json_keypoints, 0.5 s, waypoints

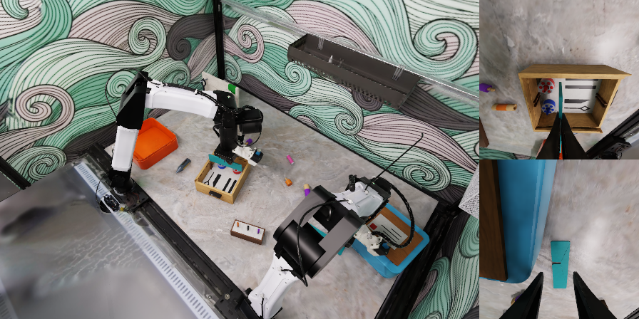R 346 -350 58, 1 0 -100, -100 -10 -1, 45. L 304 71 104, 2 1 -100, -94 -34 -2, 4. Camera -96 -360 821, 46 44 -77, 69 -72 0
{"right": {"points": [344.9, -350.0, 178.1, 378.6, -346.9, 58.6, 314.2, -353.2, 57.7]}, "left": {"points": [301.8, 69.8, 223.8, 293.2, 66.6, 103.5, 315.2, 74.6, 104.0]}}

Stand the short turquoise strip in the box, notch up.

{"right": {"points": [343.1, -347.3, 137.5, 375.9, -344.3, 17.7, 311.9, -350.1, 17.2]}, "left": {"points": [305.3, 67.5, 210.3, 295.9, 67.3, 90.3, 314.7, 74.1, 90.4]}}
